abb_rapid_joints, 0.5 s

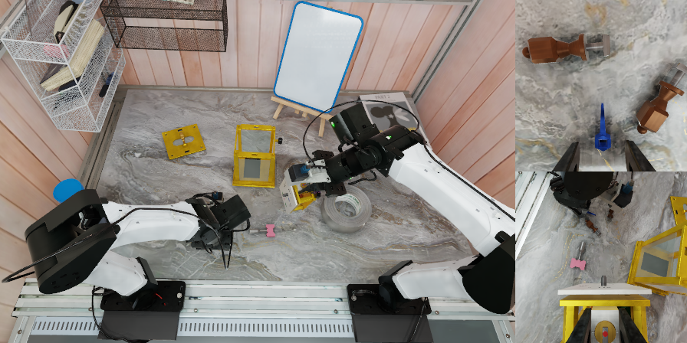R joints 31 76 68 -57 -30 -72, 213 -75 212, 4 62 -78, 94 25 25, 20. L joints -56 80 34 -35 -11 -54, 150 138 14, 23 -1 -97, -3 -100 0, 38. Camera -151 41 839, 54 -2 -84, 1 -100 2
T_ROB_R: MoveAbsJ [31.1,75.9,67.7,-56.8,-30.3,-71.8], vmax, fine, tool0;
T_ROB_R: g_MoveTo 20.0;
T_ROB_L: MoveAbsJ [-56.0,80.5,33.8,-35.2,-11.0,-53.6], vmax, fine, tool0;
T_ROB_L: g_MoveTo 38.1;

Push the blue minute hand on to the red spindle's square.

T_ROB_R: MoveAbsJ [31.1,75.9,67.7,-56.9,-30.3,-71.8], vmax, fine, tool0;
T_ROB_R: g_MoveTo 0.0;
T_ROB_L: MoveAbsJ [-55.5,81.0,33.6,-33.7,-10.9,-53.1], vmax, fine, tool0;
T_ROB_L: g_MoveTo 13.8;
